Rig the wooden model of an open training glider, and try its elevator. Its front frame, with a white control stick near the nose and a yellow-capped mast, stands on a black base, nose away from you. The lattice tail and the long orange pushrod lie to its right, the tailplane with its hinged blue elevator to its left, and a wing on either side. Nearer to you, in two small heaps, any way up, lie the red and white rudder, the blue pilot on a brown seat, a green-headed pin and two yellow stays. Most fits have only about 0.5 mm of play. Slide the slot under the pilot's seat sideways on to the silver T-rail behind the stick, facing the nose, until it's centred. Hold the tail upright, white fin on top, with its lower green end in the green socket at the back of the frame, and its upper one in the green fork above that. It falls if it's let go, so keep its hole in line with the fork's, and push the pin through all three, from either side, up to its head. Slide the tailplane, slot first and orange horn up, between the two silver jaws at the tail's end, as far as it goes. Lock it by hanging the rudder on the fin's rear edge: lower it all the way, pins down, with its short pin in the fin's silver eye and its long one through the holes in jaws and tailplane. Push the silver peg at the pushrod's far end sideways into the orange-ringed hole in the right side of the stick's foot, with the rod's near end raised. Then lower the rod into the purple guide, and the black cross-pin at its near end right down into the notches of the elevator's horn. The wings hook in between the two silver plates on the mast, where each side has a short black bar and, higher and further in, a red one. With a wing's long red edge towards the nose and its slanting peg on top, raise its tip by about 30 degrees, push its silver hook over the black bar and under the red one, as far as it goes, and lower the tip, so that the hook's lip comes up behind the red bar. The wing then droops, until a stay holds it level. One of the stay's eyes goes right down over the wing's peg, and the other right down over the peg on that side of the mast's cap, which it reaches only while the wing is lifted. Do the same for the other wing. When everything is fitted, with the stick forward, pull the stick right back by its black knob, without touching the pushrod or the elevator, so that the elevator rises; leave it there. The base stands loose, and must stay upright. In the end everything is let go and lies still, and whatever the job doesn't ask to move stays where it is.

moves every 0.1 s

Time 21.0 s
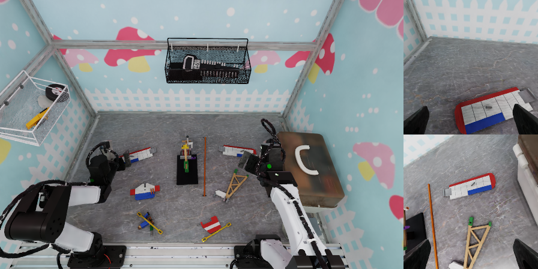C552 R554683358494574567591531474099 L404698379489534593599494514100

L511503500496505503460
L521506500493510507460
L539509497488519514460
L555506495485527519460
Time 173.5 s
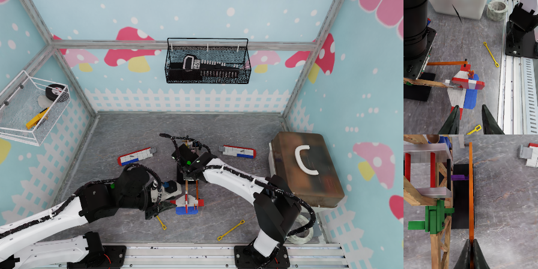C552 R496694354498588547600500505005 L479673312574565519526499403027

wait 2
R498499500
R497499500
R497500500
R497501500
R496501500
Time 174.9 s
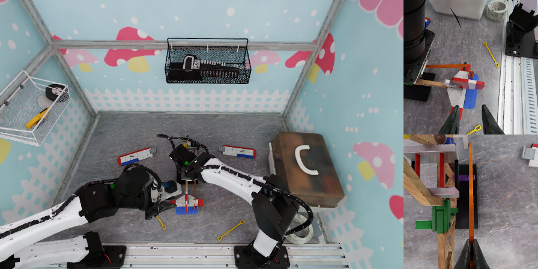C552 R495694354498588547600500506005 L479673312574565519526499403027

R499502501
R499503501503500501495
R499504500504500501495
R499505500505500501495
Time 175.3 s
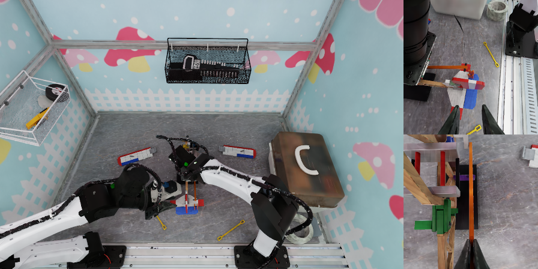C552 R494695354498587549600499506005 L479673312574565519526499403027

R499504500505500502495
R500503500504500502495
R501504498503499502495
R502504495
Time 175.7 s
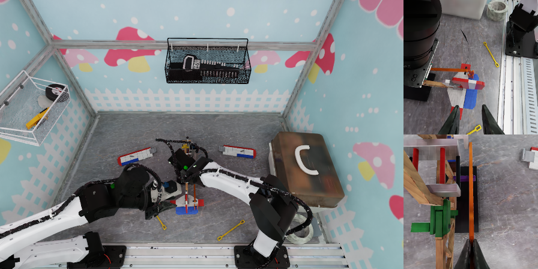C552 R494696354499585552600498505005 L479673312574565519526499403027

R502503495
R502501496
R502500496
R502500496
R502500496
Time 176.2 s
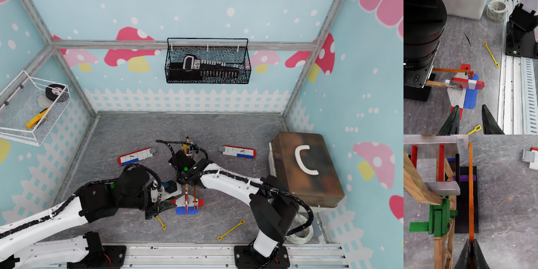C552 R494697354498585553600498505005 L479673312574565519526499403027

R502500496
R502500496
R501499496
R501499497
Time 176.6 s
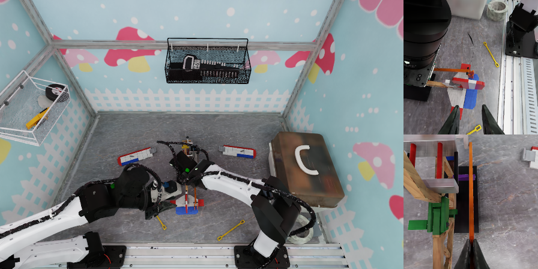C552 R494697353497584554600500505005 L479673312574565519526499403027

R501499498
hold
hold
hold
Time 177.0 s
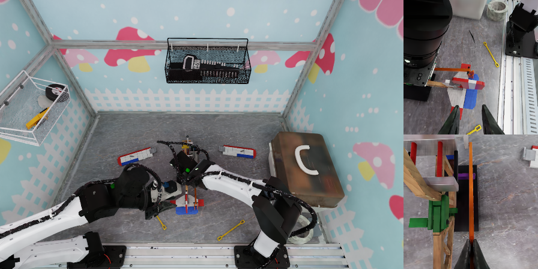C552 R495697353497585553600500506005 L479673312574565519526499403027

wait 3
R500503499501500500495
R500504499502500500495
R500504499
R500503500
R500503500
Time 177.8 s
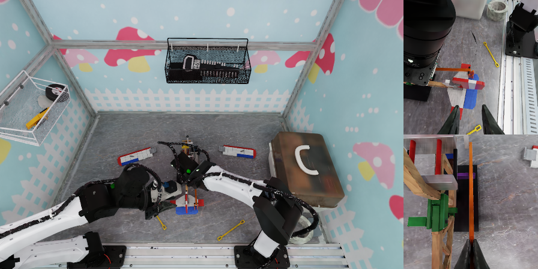C552 R495697353496584554600501506005 L479673312574565519526499403027

R500503500
R500503500
R500502500
hold
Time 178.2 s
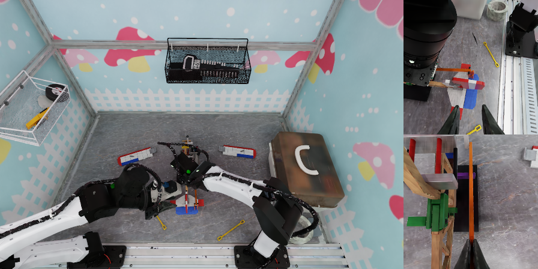C552 R495698353496584554600500506005 L479673312574565519526499403027

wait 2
R500502500
R499502500
R499501500
R499500501501500500495
R499502500
R499504499502500499495
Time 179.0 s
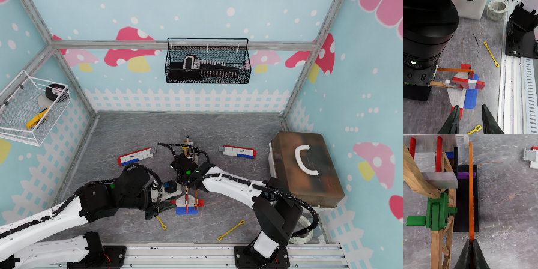C552 R495698352497583555600500506005 L479673312574565519526499403027

R499504499
R499503500
hold
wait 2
R499502501501501501495
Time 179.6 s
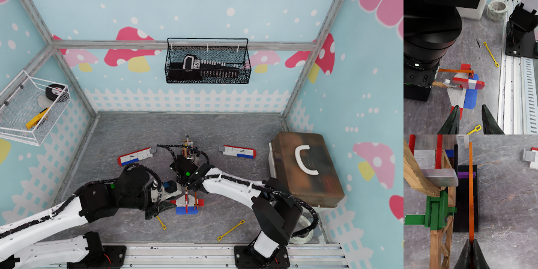C552 R495699352497583556600499507005 L479673312574565519526499403027

R498502501503501501495
R499503500
R500504500
R501502500
